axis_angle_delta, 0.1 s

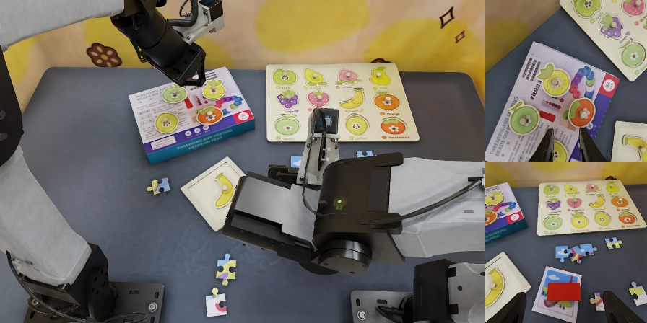R 174 -77 126, 79 -7 -61, -7 -100 2, 76. L 378 119 125, 30 -30 -91, -66 -75 3, 26. Camera -84 0 564, 54 5 -84, 4 -100 -3

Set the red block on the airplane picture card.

right position: -0.8 0.9 3.4; rotation: -0.12 0.80 0.59 22.8; gripper: 7.6
left position: -4.4 1.5 5.0; rotation: 0.34 0.07 0.94 8.7; gripper: 2.7
